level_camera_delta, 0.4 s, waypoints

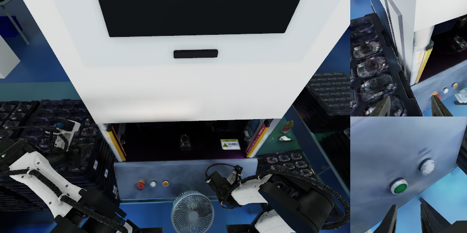R 245 861 281, 30 80 51, 85 2 -53, 30. L -324 545 320, 34 57 75, 92 -2 -40, 48. Camera 1045, -1 77 63, 100 1 0

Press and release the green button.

R506501492497501498501 L500500500500500500501
